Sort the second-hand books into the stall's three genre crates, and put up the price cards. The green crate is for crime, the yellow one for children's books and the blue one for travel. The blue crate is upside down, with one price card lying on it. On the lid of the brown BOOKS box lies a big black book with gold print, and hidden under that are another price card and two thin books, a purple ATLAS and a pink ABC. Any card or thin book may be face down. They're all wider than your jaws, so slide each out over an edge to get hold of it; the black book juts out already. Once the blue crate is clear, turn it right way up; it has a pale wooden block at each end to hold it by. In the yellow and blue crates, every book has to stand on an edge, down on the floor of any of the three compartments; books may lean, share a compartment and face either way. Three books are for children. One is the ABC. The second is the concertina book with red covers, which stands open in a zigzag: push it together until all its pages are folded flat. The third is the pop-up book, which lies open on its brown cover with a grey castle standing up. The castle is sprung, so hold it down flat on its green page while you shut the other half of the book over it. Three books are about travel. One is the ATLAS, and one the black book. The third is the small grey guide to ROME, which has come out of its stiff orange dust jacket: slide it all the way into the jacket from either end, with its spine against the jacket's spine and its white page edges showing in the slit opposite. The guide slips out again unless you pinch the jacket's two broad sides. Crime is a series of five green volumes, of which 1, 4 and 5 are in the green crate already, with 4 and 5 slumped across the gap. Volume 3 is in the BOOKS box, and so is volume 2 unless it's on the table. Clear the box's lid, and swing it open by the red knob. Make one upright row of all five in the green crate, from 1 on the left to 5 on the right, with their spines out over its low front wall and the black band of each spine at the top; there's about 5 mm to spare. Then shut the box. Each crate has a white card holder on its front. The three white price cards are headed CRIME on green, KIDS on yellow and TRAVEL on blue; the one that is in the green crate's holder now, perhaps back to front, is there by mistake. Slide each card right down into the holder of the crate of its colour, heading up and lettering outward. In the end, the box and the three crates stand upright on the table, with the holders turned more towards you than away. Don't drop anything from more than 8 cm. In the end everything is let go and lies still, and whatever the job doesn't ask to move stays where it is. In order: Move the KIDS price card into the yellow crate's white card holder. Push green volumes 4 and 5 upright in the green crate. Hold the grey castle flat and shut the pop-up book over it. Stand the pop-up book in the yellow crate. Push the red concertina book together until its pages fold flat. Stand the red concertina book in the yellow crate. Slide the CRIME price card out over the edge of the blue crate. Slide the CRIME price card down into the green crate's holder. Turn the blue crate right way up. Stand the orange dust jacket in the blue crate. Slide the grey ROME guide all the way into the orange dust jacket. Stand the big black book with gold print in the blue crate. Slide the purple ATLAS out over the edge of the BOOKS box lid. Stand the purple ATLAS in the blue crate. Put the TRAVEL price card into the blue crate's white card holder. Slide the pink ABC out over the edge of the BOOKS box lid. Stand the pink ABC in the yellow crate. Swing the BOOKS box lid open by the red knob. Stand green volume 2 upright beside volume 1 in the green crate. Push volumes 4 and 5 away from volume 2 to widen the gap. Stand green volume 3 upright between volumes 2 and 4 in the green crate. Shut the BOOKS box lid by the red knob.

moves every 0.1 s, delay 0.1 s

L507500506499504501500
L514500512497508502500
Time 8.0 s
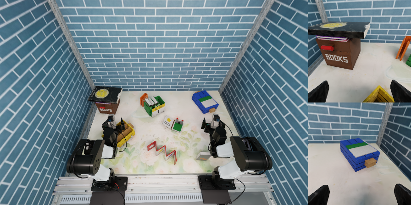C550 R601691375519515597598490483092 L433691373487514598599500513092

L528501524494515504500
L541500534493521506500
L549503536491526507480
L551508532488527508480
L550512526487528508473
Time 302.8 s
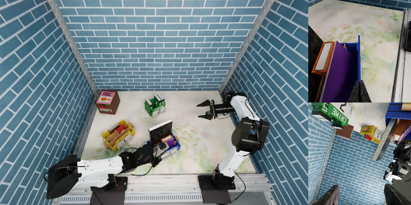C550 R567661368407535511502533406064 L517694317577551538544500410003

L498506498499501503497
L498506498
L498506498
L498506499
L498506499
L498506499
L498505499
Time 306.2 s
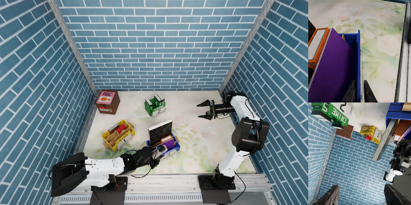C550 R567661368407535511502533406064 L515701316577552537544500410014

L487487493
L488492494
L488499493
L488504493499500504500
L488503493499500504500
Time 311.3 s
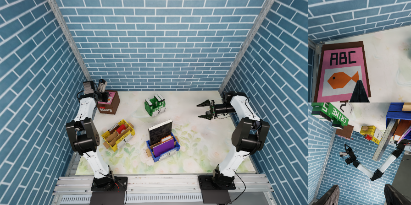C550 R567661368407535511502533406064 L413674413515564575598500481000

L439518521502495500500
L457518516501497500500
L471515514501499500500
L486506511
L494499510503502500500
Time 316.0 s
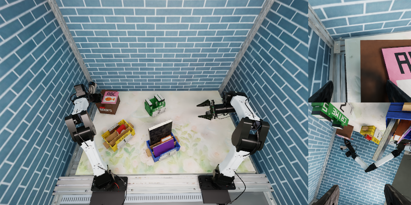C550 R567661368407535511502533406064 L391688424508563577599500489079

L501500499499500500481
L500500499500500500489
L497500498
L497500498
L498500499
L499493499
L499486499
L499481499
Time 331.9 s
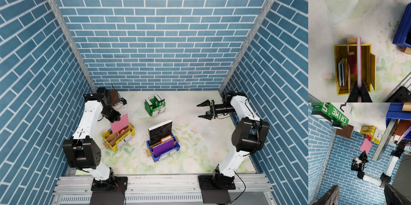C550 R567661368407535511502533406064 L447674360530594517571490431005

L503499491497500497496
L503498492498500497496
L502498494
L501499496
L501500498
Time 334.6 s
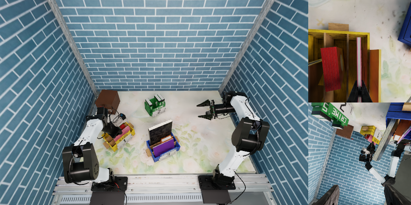C550 R567661368407535511502533406064 L447699350541589521572483433005

L500501507504502500514
L500501506503501500511
L500501505502501500508
L500502504
L499502502
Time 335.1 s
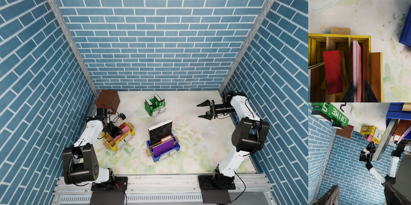C550 R567661368407535511502533406064 L448699351542588524572485432015

L500502501
L497497499
L495492496
L490482494
L488473492
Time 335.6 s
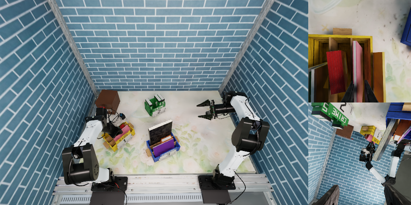C550 R567661368407535511502533406064 L446699351542587525572486432015

L489469494
L492471493
L497481492
L499488493
L501492496
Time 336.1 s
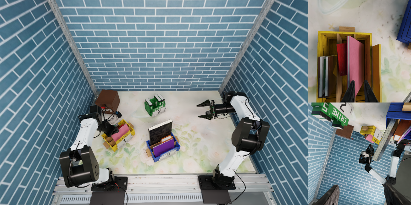C550 R567661368407535511502533406064 L443692350542587525572486432015

L500492498
L500491500
L500491500
L500492501
L500494501
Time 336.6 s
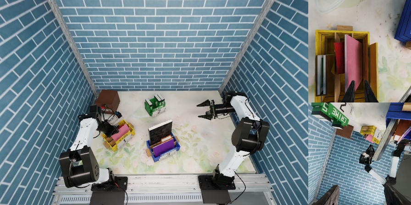C550 R567661368407535511502533406064 L443691349542587524571485431015

L500498500
hold
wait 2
L495498509503497500500
L491497517506495500500
L483495529510490500500
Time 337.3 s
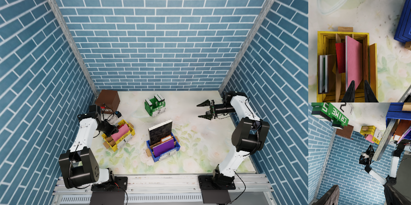C550 R567661368407535511502533406064 L442689349542587526572486432015

L478494539514486500500
L482495534512488500500
L479498537512487499512
L476501538511486498512
L479504532509487498508
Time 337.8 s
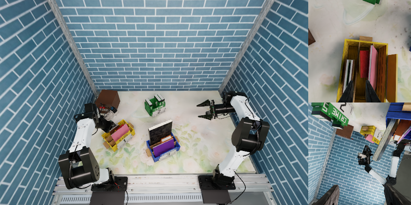C550 R567661368407535511502533406064 L436687360537583543580495441023

L476507533509486497514
L474509535510485496513
L477511528508487496507
L474511530509486496513
L472508532511485496513
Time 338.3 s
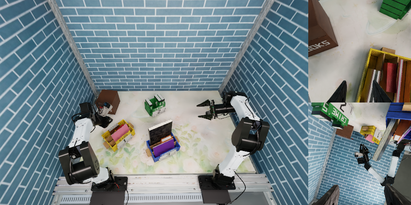C550 R567661368407535511502533406064 L426687370530576558589499454042

L476507528510487497507
L473507529511486496508
L471506530513486496508
L473506526511488496505
L473505524511488496500
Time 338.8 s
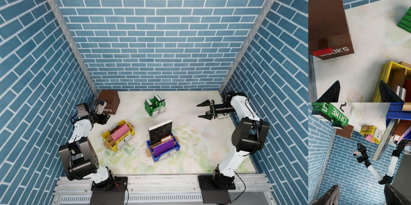C550 R567661368407535511502533406064 L417688379523567571595500469059

L476502522511489497500
L477502520511490497500
L479504517509491498500
L482505514508492498500
L487505511506494498500
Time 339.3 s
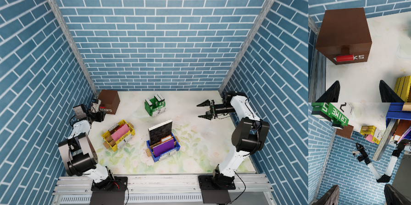C550 R567661368407535511502533406064 L409687385516557580598500480060

L489507510505495499500
L490508510504495499500
L490509509504495499500
L490510509503495499500
L489510509503495499500
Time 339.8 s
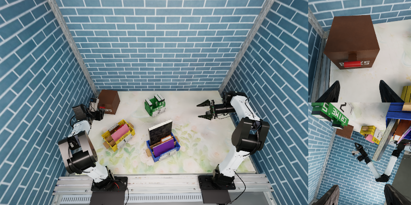C550 R567661368407535511502533406064 L406686389514552584599500484060

L490510508502495499500
L491509505502496500500
L492508504502496500500
L493508503501497500500
L494510502500497500500
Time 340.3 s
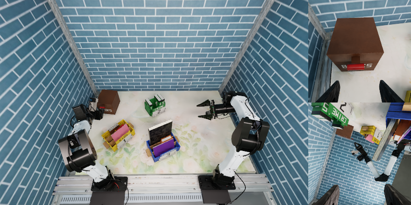C550 R567661368407535511502533406064 L405686390513550586599500486060

L495511502
L495510501
L496506500
L496502500
L498499501
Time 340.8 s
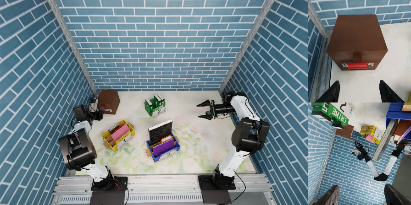C550 R567661368407535511502533406064 L404689390511551586599499487060

hold
hold
hold
hold
L502504508
L503508515
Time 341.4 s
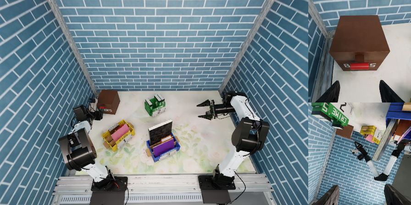C550 R567661368407535511502533406064 L403689391510550586599500489060

L503507515
L503502518502500501496
L502493520504500502500
L501491522505500502500
L501491520504501502500
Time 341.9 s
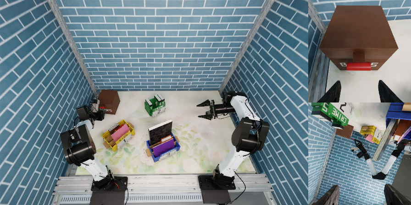C550 R567661368407535511502533406064 L404695394510553584599498489056

L501492517504501501495
L501492516504501501495
L502493516503501501500
L502493517503501502500
L502492515503501502500
